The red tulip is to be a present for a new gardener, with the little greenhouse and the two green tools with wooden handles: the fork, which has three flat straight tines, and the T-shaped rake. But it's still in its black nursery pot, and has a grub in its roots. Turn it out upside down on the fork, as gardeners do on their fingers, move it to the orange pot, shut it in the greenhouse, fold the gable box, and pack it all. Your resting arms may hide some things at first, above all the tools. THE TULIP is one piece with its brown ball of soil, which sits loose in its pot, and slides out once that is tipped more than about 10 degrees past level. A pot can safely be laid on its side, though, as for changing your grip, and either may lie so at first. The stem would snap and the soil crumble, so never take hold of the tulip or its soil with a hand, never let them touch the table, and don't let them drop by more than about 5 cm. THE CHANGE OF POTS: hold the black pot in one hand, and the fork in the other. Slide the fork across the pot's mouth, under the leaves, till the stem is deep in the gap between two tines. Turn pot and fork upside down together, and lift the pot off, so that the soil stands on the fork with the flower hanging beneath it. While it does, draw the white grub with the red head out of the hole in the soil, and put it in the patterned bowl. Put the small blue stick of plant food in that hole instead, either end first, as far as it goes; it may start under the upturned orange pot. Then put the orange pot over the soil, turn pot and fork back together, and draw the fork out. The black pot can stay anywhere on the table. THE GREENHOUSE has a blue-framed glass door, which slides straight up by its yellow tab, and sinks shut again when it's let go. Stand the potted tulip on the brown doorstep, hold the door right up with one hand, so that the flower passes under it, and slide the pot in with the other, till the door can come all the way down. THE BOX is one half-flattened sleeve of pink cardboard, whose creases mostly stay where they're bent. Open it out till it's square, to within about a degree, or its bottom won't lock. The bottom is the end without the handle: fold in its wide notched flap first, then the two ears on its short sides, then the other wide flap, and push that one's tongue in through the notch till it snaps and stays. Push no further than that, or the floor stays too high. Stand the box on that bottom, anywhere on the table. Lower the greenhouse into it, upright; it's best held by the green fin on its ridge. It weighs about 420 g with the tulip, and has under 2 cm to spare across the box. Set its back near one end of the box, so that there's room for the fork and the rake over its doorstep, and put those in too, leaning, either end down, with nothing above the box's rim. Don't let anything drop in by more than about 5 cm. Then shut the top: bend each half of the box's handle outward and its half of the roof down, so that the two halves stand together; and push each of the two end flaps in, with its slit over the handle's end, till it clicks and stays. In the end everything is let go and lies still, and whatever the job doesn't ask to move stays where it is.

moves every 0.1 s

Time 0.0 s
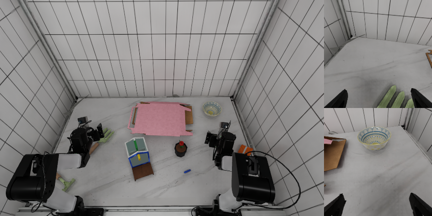C549 R574705381512545588598506483093 L400696389484532593598494519092

R497493498501497500500 L500502497499503500495
R494487496501494500500 L500504495499505501495
R489473493503489501495 L500508490497511502486
R484462491504484501495 L499510485497515503488
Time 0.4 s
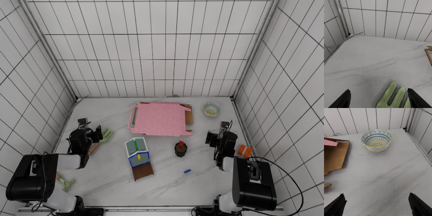C549 R574700379508544590599507487089 L399698387488535593599495515080

R482465491504483501500 L501507486498516503494
R479466491502481501500 L506506486498519503487
R477466491502479501500 L508506486498521503487
R477462492503479501500 L507506485498521503493
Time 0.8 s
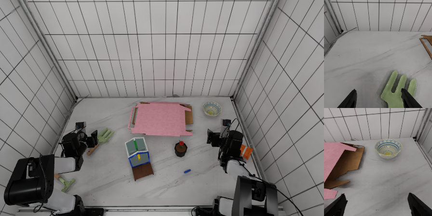C549 R569690376494540592600509503088 L397702383500539592600497502064

R476457491504478501500 L508508483498522503488
R474457490503477501500 L510509482497524503488
R475460489503478501500 L510509482497523503493
R474459487503477501500 L510510480497524503493
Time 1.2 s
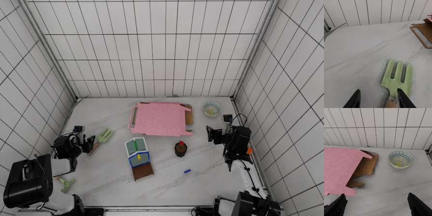C549 R564677374477535591597509521088 L396706378514543589599499484051

R473459485503476501500 L510510480497525502494
R475462486503478501500 L509508482498523502500
R472474483505476502500 L509509482498525502500
R469488481505473502500 L509510481497526502500
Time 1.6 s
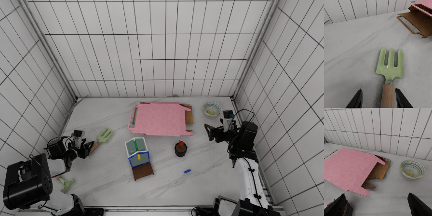C549 R558668371460531586591509540088 L396709372529547583594501466047

R470510481505473502500 L508510484497523501500
R472524482506474502500 L510508486498519500500
R474535483506476502500 L511506488499515499500
R477536485507477502500 L509502491500511499500
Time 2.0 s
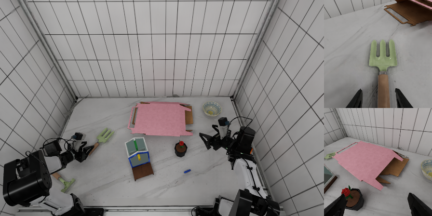C549 R551678366441530575580513558088 L396713369540551576588502453047

R478529487511478501500 L506499495500507498500
R479527488513478500500 L505497499501505498500
R484515490512483500500 L504496500501504498500
R484515491512483500500 L503496501501503498500
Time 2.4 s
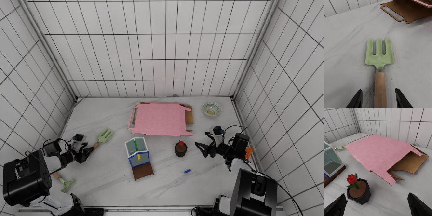C549 R546690363429526565569513571088 L397713367542552575587502450047

R483518490513482500500 L502496501501503497500
R481529487511480501500 L502495501501503497500
R485522488509484501500 L502495501501503497500
R485516489511485501500 L502496501501502497500
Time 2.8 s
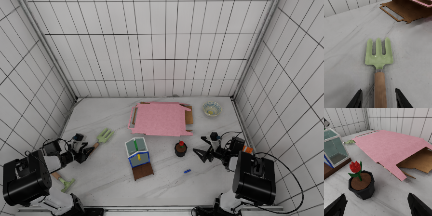C549 R543699361421522557560510579088 L397713367542552574586502450047

R485512490512485501500 L502496501501502497500
R484517489509485501500 L502496501501502498500
R486516489507486502500 L502496501501502498500
R488510491507488502500 L502496501501502497500
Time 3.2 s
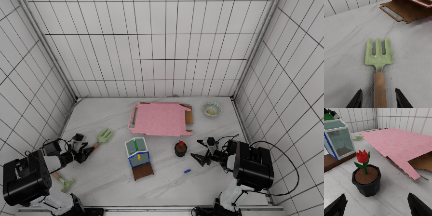C549 R540706359415520549551505586088 L397713367542552574586502450047

R491504494506490502500 L502496501501502497500
R491502494505491503500 L502496501501502497500
R492502494504492503500 L502496501501502498500
R492504493502492504500 L502496501501502498500
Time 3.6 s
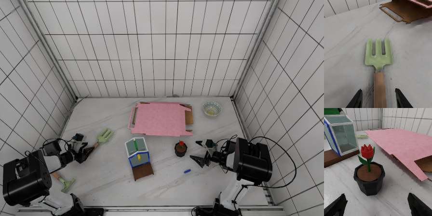C549 R539709358413519546547501588088 L397713367543551574586502449047

R492504494502492504500 L502497501501502498500
R492504494502493504500 L502497501
R492502494501493504500 L502497501
R493499494500494504500 L501497501
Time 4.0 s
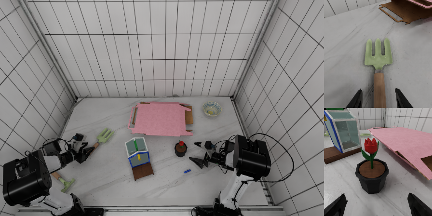C549 R538712358411519543543500590088 L398713367543551574586501449047

R495496496500495504500 L501497501
R495496495500496504500 L501497501
R495496495499496505500 L501497501
R495496495499497505500 L501497501
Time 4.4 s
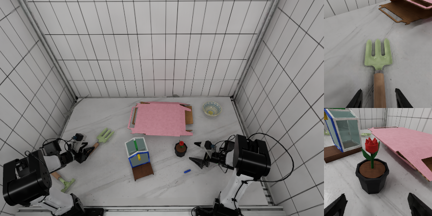C549 R538712358411519542542498591088 L398712368544551574586501449047

R495496495499497505500 L501498501
R495496495499497505500
R495497494498497505500
R495497493497497505500
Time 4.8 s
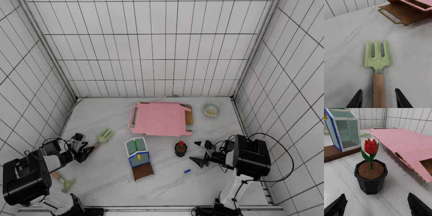C549 R538711358411518542542496590088 L398712368545550574585501448047

R494498493496496505500
R494498493496496505500
R495497493497497505500
R495496495498497505500
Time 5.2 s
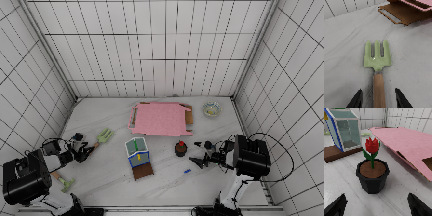C549 R538712358411519542542498591088 L398712368545550574585501448047

R495496495499497505500
R495496495498497505500
R495497494498497505500
R495497494497497505500
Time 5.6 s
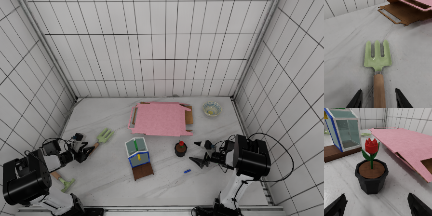C549 R538711358411518542542496591088 L398712368545550574585501448047

R495497494497497505500
R490501492496497505500 L500507498499498500500
R485505490494497505500 L500514495498497500500
R477507493494496505500 L502520496499497501500
R473506499495496505500 L505525497
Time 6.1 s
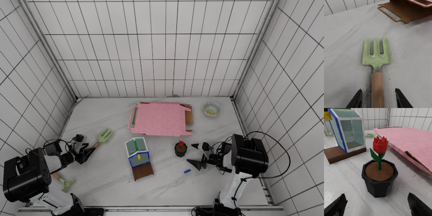C549 R533714355409517538539501592088 L398716367545551574586499448047

R473506507497498504500 L504525501
R475505512499500503500 L501521505501498502500
R484500512 L500512506502498503500
R488496515503502501500 L499507505502498503500
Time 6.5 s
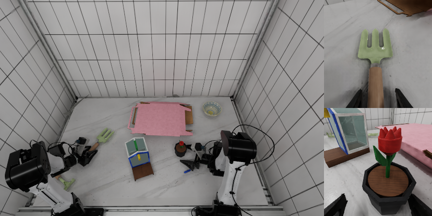C549 R525717357408516536537504593088 L399722368545551574586498449047

R491495516504502501500 L500504504502498503500
R490499515 L501506502
R491501513502501501500 L502507500
R492501511 L501505499
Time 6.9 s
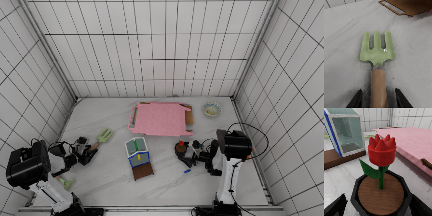C549 R523716361408515537538501593088 L399722369544550575586500449047

R492502508 L501504498
R493502506 L502504497
R496500504 L500503499
R499500503 L498501501500499501500
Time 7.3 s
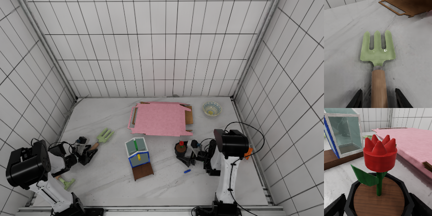C549 R521717362409514538538500592088 L399722369544550575586500449047

R500500503500501500500 L497500502
R500501502 L498500502
R500501502
hold
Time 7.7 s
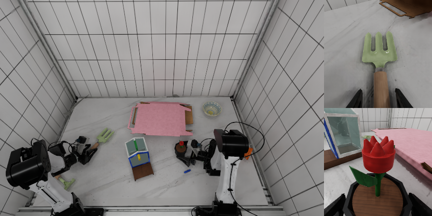C549 R521717362409514538539500592088 L398722370544549575586501449047

L501502499
L501502499
L501502499
L501502499
L501502499
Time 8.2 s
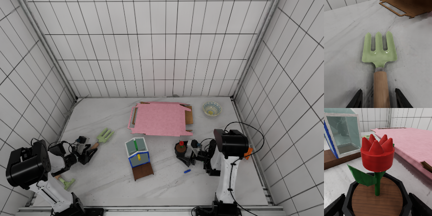C549 R521717362409515539539500592088 L398722370544549575586501449047

L501502499
L501502499
L500502499
L500502499
L500502499
R499500500500499500460 L499502499499499500460
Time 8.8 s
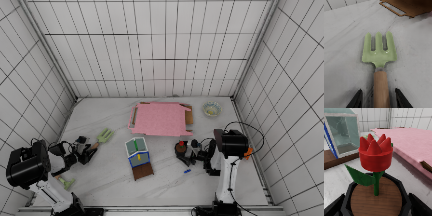C549 R521717363409514539539500592079 L398722370544549575586501449037

R499500500500499500460 L499502499499499500460
R500500500500500500460 L499502499499499500473
R500500499499500500460 L500502499499499500478
R500500499499500500460 L500502499499499500478
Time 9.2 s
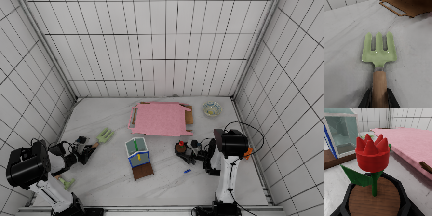C549 R521717363409514539539500592065 L398722370544549575586501449022

R500500499500499500460 L500502499499499500478
L499502499
L499502499
L500502499
L500502499
L499502499
L499502499
L500502499
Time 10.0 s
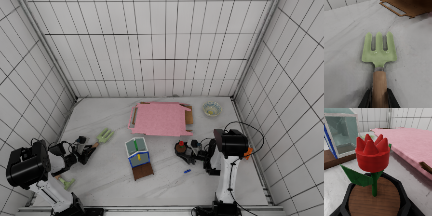C549 R521717363409514538539500592065 L398722370544549575586501449022

hold
L499502499
L499502499
L500502499
L500502499
L500502499
R499495495498500500490 L496494501500498502490
R498489491496499500490 L492486502501497504490
R498478491496500500490 L497474502502499504490
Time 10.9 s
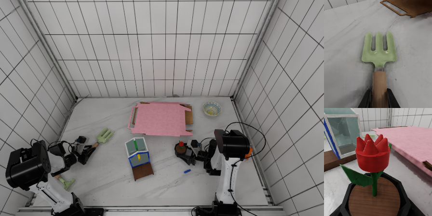C549 R521716361409516537538504592065 L398721369543550575587501450022

R498468495498500501490 L504462503504502503490
R498462496495502502490 L513459501509505503490
R497462493489503503490 L519463499512507503490
R495464490481505504490 L525469498516509503490
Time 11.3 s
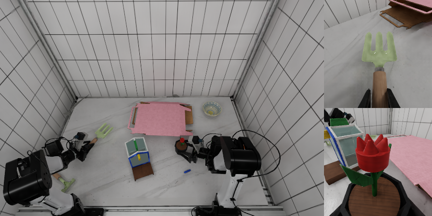C549 R521703359409515538539506592065 L400710370543546578585509448022

R495467489476507505490 L529471498519511504490
R495468492473508505490 L529467502523512505490
R497468495472509506490 L527460506527512507490
R498477500477508505490 L519463507524509506490
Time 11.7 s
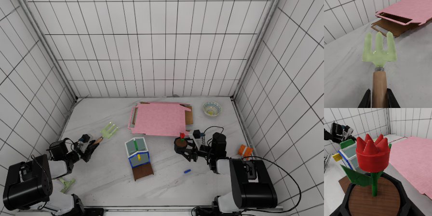C549 R519690355409518538542525587065 L408706369549537579579519442022

R498474501477509505490 L520463506524510506490
R497471499475509505490 L522463506525511506490
R497462495474510505490 L527462505527512508490
R497457494475510506490 L529462504529513508490
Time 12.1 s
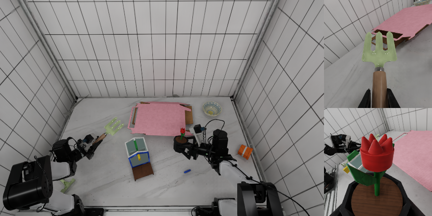C549 R518681353411522540545544577065 L415699370555525580572535440022

R497460493473510506490 L527460505529513509490
R497464492470510506490 L525459506530512509490
R497463493470510506490 L525455507532512510490
R497461492471511506490 L526453508533512510490
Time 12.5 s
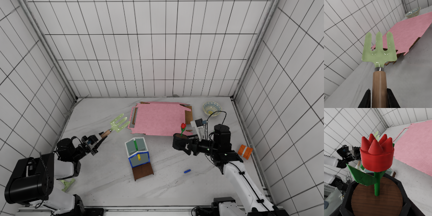C549 R516669349412527539547565560065 L423691372563511577563552442022

R497460491472511506490 L527451507534512510490
R498460490473511506490 L527448507535512510490
R498460492474510505490 L527450505535511510490
R498461492476510505490 L527453503534511510490
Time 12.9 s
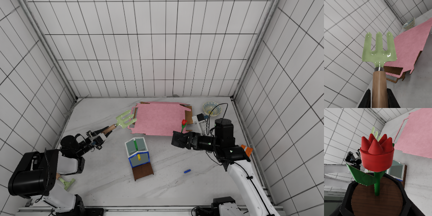C549 R515657345413533538546581537065 L431681374572497570551570451022

R498470496480509504490 L527456502533510509490
R499481500483508503490 L526457501532510509490
R500489503490506502490 L526458501531510509490
R500491506495505501490 L525459500531510509490
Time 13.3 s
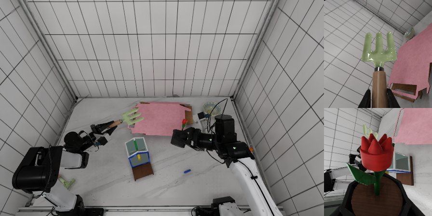C549 R515654343414538535546587519065 L440671375580486558540585466022

R500489506500504501490 L526461500531510509490
R500486507504503501490 L526464500530510508490
R500485508505502501490 L526467501528510508490
R499484508506502501490 L526469501526510508490
